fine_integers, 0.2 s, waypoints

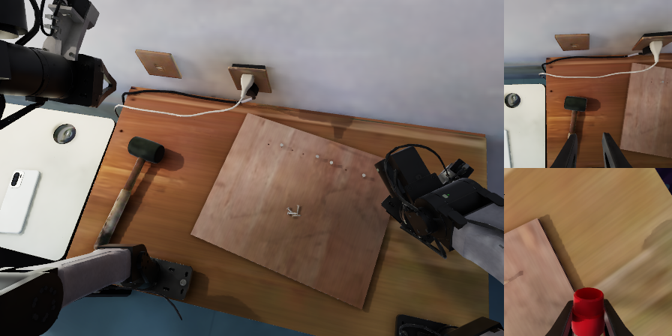R 232 -209 73, 28 -21 -93, -58 -82 1, 27. L 279 349 320, 48 -1 -88, -3 -100 0, 26. Camera 46 12 738, 31 16 -94, 21 -97 -10
23168,-20940,7261,28383,-9009,5171,2716,27879,34913,32006,30424,-417,7732,2618

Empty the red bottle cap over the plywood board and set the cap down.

24608,-22989,6462,26260,-9369,9785,2420,27002,30783,28752,29459,-5659,6520,1760
